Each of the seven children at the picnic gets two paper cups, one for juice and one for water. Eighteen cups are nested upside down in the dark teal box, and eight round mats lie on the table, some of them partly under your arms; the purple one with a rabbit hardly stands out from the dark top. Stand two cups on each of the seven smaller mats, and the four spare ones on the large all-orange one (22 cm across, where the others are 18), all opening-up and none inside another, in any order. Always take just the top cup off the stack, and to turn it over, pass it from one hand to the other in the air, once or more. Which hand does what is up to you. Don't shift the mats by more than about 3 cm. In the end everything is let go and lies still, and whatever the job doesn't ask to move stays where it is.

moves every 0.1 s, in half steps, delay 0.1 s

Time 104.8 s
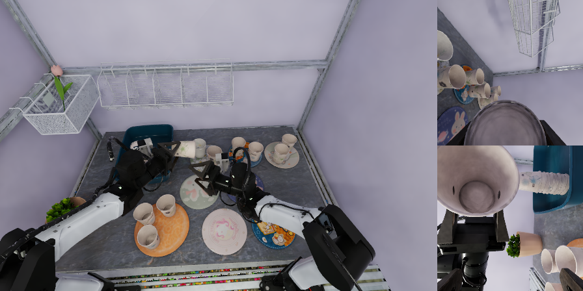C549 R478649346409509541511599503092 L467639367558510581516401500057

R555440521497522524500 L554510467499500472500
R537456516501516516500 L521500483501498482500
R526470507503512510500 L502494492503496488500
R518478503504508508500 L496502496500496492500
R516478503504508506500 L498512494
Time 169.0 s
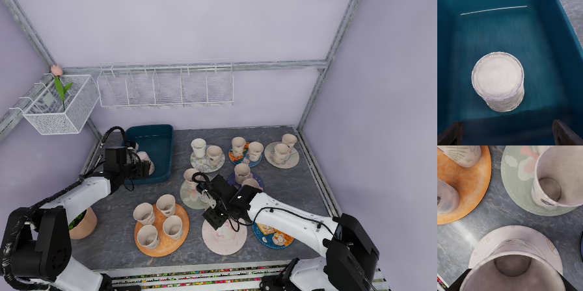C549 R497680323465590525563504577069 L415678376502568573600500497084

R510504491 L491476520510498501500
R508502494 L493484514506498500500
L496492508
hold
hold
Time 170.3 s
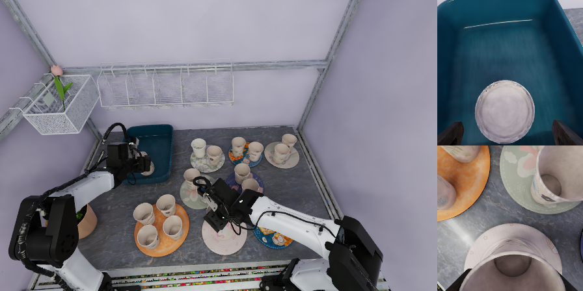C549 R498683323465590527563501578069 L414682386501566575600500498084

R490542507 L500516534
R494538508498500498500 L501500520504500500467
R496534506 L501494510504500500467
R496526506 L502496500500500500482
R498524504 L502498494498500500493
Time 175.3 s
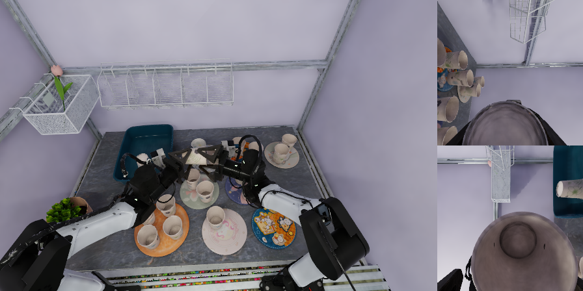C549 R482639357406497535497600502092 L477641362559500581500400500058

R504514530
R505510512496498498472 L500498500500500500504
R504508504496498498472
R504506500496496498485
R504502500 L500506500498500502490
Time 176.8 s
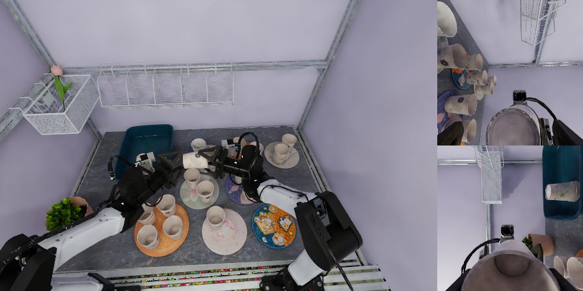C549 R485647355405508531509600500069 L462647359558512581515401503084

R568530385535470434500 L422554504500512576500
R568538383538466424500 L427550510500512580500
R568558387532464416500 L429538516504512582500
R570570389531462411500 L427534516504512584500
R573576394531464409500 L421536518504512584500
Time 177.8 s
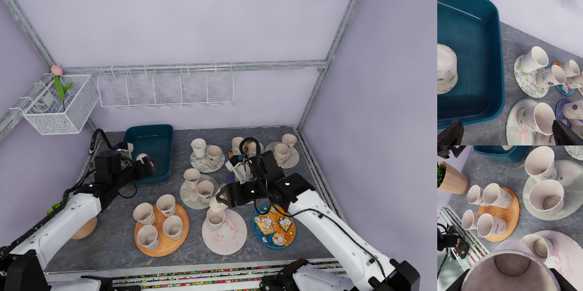C549 R507654323434572520568546557069 L431663365528557578590456500084

R549578442542472424500 L415534548504502580500
R535590448540472432500 L423532554506502572500
R535616450525476443500 L429544558503502556500
R538628458516482455500 L431556565500498540500
R539606476510492470500 L447544561503498524500
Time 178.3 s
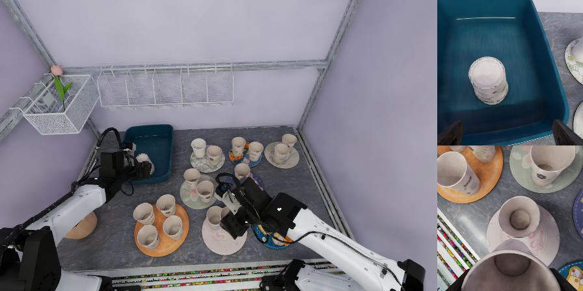C549 R510668311457587523564511576069 L419673371507565575600492498084

R531578488507496480500 L465526556505498514500
R514536499508498492500 L484498543510500508500
R508518500508498496500 L490482538512500507500
R506510498506498496500 L490480530510500505500
R508510494504498496500 L491484524508498502500
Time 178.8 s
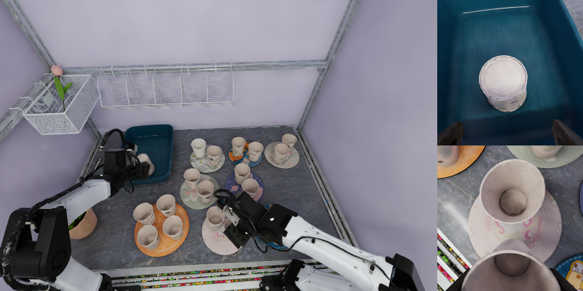C549 R514679309465590524563504577069 L415680375502567574600499498084

R510512493502498494500 L491488522508498502500
R512512493502498494500 L491490522506498502500
R510510493502498494500 L491492520506498502500
R508508496 L493494514
R506504498 L496498504
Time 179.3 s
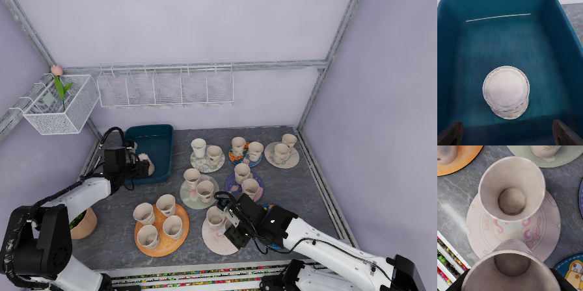C549 R514680309466590526563502578069 L414678378501565576600500498084

R504502498
hold
hold
hold
hold
hold
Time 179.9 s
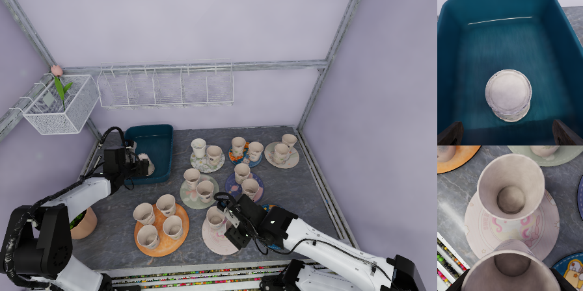C549 R515681309466590526563501578069 L413678378500565576600501499084

hold
hold
hold
R492506506500500502500 L501514522502500500500
R485512511502500504500 L504524544
R483522513 L505540558
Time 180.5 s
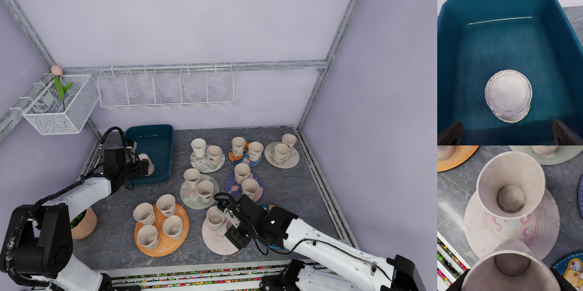C549 R515681309467591526563501578069 L413680380500565576600501499084

R481530513 L505540562
R483530511 L505526550504500498500
R485528511 L506514540
R488522509502500504500 L507498524504502498466
R490518507 L507492514504502498466
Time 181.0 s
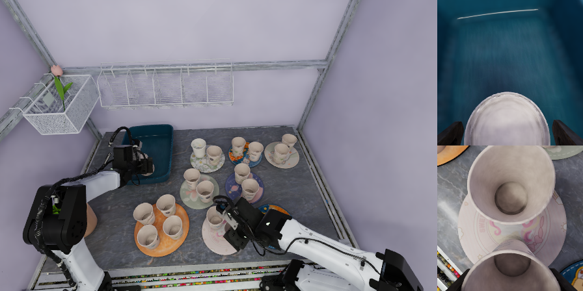C549 R514687309467591526563501578069 L413688389500566575600501499069

R490512507500500502500 L506490504502500498482
R492510506 L506492498500500498493
R498510502498500498519 L506492494498502500493
R504512496496500496519 L506490492496500500493
R511500489492500494512 L507480490
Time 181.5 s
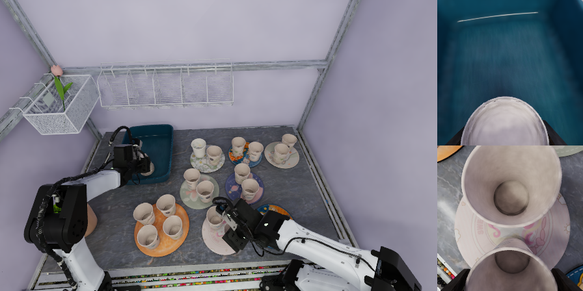C549 R514689310467591526563501578081 L413688389500566575600501499059

R517488481489500489500 L507466490494500500490
R491436488488498505500 L507446488494502500490
R458380500491496524500 L507426486494502498490
R441364525488506545500 L507404486
R444380537479516557500 L509392486496500496490
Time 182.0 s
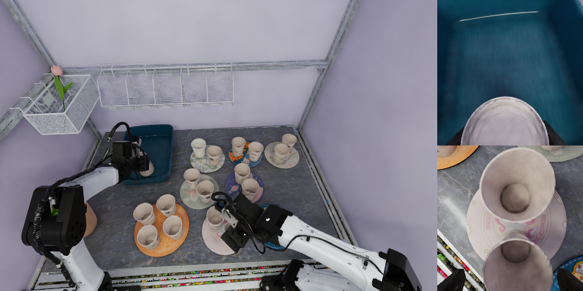C549 R510676310461589523561507579087 L413681389500568573600501499059

R460418542467524560500 L524372491503498484490
R458434540461524566500 L540356494507496472490
R448434545462524570505 L573368480509498448490
R441426553464524576505 L600388465510500428490
R439420559468524578500 L619420448506502412490
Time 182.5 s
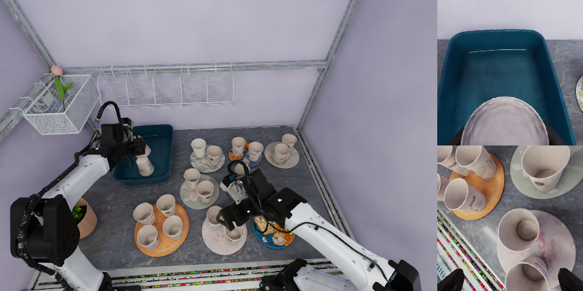C549 R506666319437575517567543560092 L419656390508561579599485502059

R441416565470524579500 L623440444505502404490
R443416565470522579500 L621452444503502398490
R449420563470522579500 L619446450505502396490
R455424562468522578500 L617432452511500394490
R459420562470524579500 L615420452515500395490
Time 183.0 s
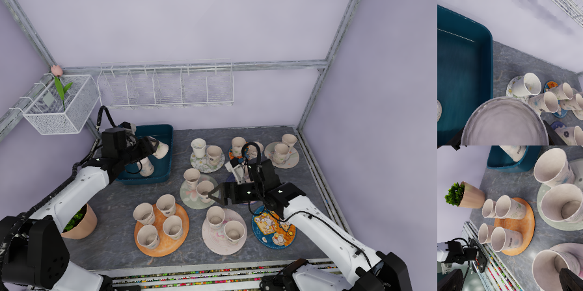C549 R499656330415550520553576538092 L437652382534549580579439504059

R463416562472524579500 L609412451517500393490
R467412560472524579500 L605408451519500393490
R471422559472522575500 L599424449515500399490
R473432557472522571500 L595438445511500402490
R469444555477516557500 L597452443506502420490
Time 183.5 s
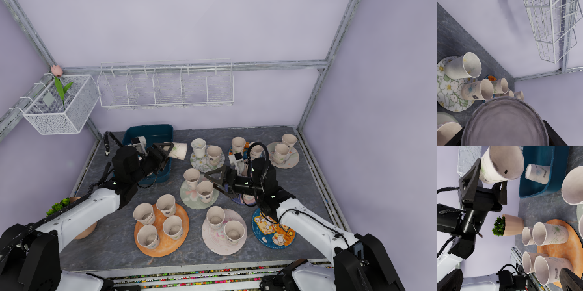C549 R492650340406516530519598508092 L460646371555517582528404502059

R465450552482514547500 L599462443503502436490
R470446545492508534500 L580462456504504456490
R476440541501506524500 L558472467501502472490
R486438533509504518500 L527484483501500484490
R491448522509504514500 L508494492499498490490
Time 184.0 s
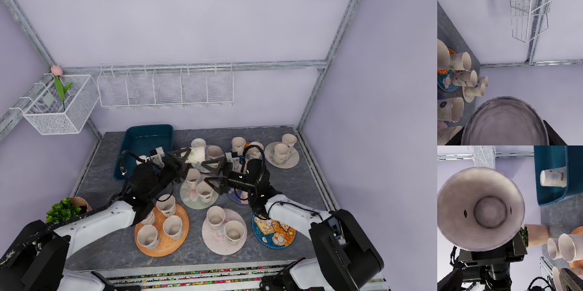C549 R487647347406505534504600496092 L476641362560502580504400499059

R495468514507502510500 L504498494498498494490
R495478512506502506500 L506502494
R495480512506502506500 L506502492
R495480512506500506500 L506502492
R497482510506500504500 L506502492
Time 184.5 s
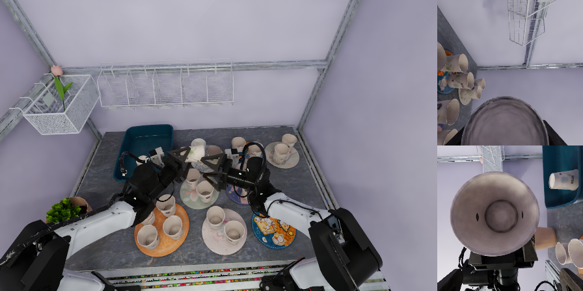C549 R486644348406501534501600497092 L476640363558500581502400499059

R498484506506500504500 L504504494
R500488502 L502504496
R500496500
hold
hold
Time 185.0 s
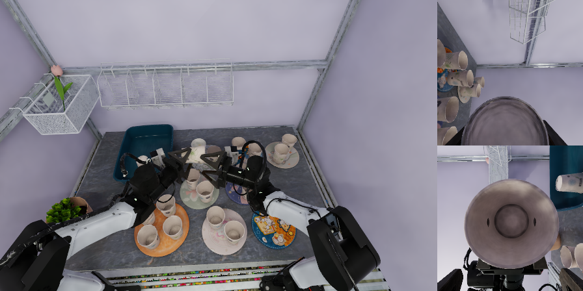C549 R486641349406498535498600500092 L477641362559500581501400500059

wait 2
R491500522
R482498541
R481498557
R489500560
R496502544
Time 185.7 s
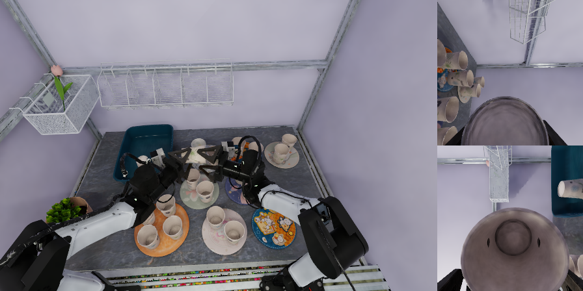C549 R482641355406498535498600500092 L477641362559500581501400500059

R504502534
R505504514496500498472
R504506504496498498472
R502508500496498498486
R502504500498498498495 L498506500
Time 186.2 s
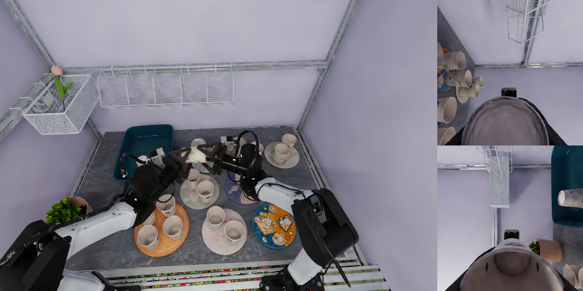C549 R482641361407498536498600501069 L477640362559499581500400499059

R502504500498498498495 L498504500
R502504498498498498495 L498506500
R502506494498498498506 L500506498498502502527
R503508490 L500506496498504502527
R502506492 L491512486498508506518
R504506492 L483514475499514510500
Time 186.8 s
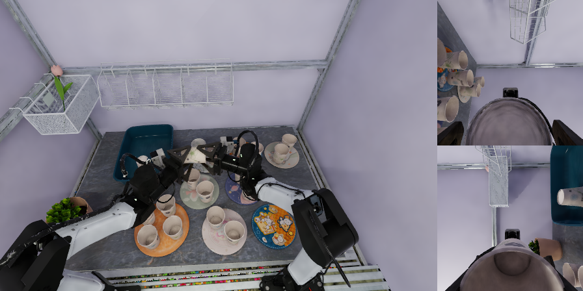C549 R482641361407499535498600500069 L477642362559501580501400501084

R519536479497494486500 L439532473499510524500
R536566464495490474500 L401544475500506538500
R579566450500494454500 L390552488499504554500
R611550438509496442500 L406548497501508566500
R628534426514496429500 L424546502502512574500
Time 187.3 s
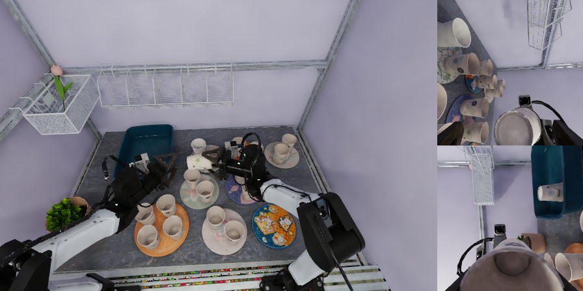C549 R489648358407512534512599497069 L460650359557515581520402504084

R628544418510492416500 L429544508502514578500
R622564418501490408500 L429532512506514580500
R624574420495490404500 L427528514506512582500
R628580422495494402500 L425530516506512584500
R630576425497494402500 L421536520504510586500
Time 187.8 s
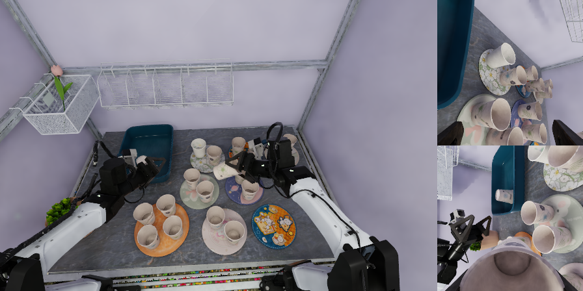C549 R516650349424553538559580506069 L443659362546542578566425502084

R630570430503494402500 L415540526502506586500
R631564439505496402500 L410544529502504586500
R629562446509496402500 L410538533504502586500
R627558452511498404500 L410532537506502586500
R612566456512494415500 L418530546506502580500
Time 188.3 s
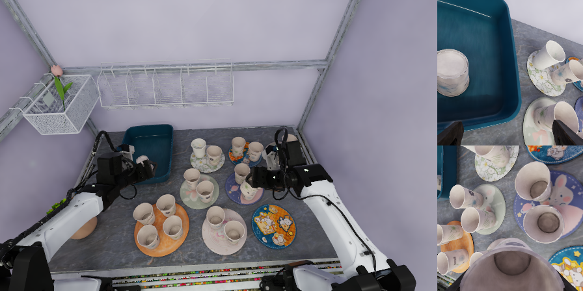C549 R535658342458581542590542510069 L429667366525559577592461500084

R599578453510492422500 L425528552508502573500
R587598452501494442500 L431542559503500554500
R580604456498498458500 L433548563502498540500
R560590469497502474500 L449534561505498524500
R541568478497502482500 L467514554507498514500
